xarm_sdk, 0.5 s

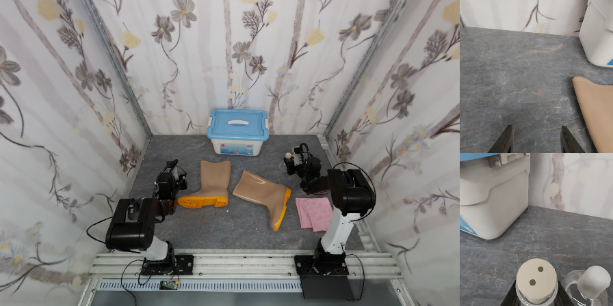R 484 -256 89, 90 32 -31, 33 -94 -2, 31. L 386 308 93, 91 -3 -41, 1 -100 8, 45. Camera -134 51 882, 64 1 -77, 0 -100 -1
right.set_servo_cartesian([483.6, -256.0, 89.1, -176.4, -71.9, 15.9])
right.set_gripper_position(284)
left.set_servo_cartesian([386.2, 307.9, 93.4, 168.4, -65.3, 10.9])
left.set_gripper_position(409)

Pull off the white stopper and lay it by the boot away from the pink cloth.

right.set_servo_cartesian([475.9, -226.7, 206.5, -178.2, -73.7, 31.8])
right.set_gripper_position(185)
left.set_servo_cartesian([388.2, 243.5, 198.3, 176.2, -68.5, -23.8])
left.set_gripper_position(404)
